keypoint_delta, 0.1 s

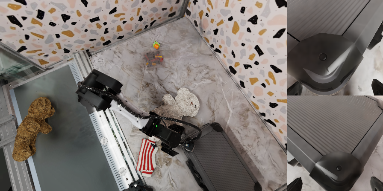R 339 671 -341, 36 57 74, 92 -8 -38, 93. L 179 699 -64, 69 64 -34, -43 -1 -90, 93. Camera 750, 0 97 25, 100 0 0

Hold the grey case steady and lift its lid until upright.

R491502502491487508491505507 L504482504516487499511485502
